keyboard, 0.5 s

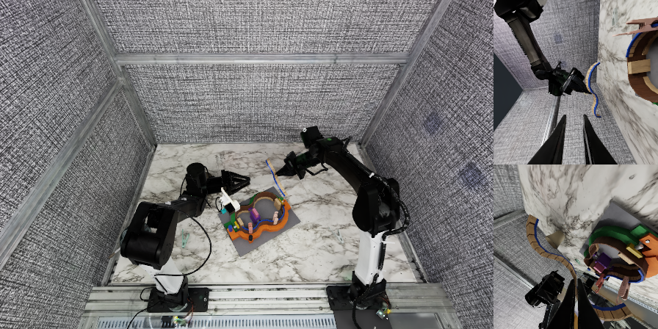R 129 702 538, -74 67 3, 54 63 -56, 2. L -3 661 470, 98 3 18, -5 99 13, 22. Camera 880, 0 77 64, 100 0 0

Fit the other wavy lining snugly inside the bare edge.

R> a22 r38 s52 k18 e2 j10 x2 L> x1
